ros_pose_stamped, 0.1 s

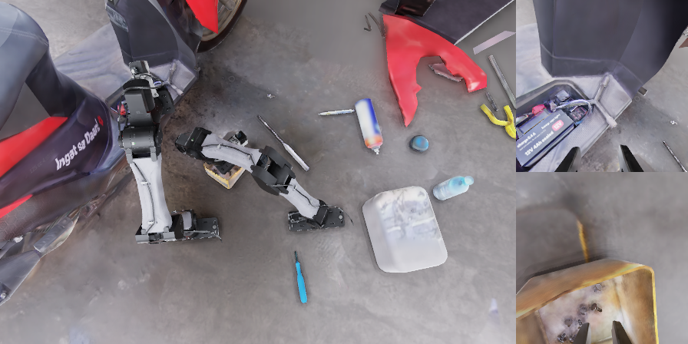R 217 63 94, 8 -38 -92, -80 -58 16, 19. L 336 236 426, 83 1 -56, 9 -99 12, 32. Camera -164 -5 1298, 27 -2 -96, -8 -100 0
right_pose: {position: {x: 0.2169, y: 0.0628, z: 0.0943}, orientation: {x: 0.880, y: -0.432, z: 0.123, w: 0.153}}
right_gripper: {position: 0.0188}
left_pose: {position: {x: 0.3363, y: 0.2357, z: 0.4260}, orientation: {x: 0.882, y: 0.069, z: 0.466, w: 0.029}}
left_gripper: {position: 0.0319}

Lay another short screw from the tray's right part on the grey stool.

right_pose: {position: {x: 0.2127, y: 0.0573, z: 0.0669}, orientation: {x: 0.881, y: -0.425, z: 0.103, w: 0.181}}
right_gripper: {position: 0.0184}
left_gripper: {position: 0.0322}
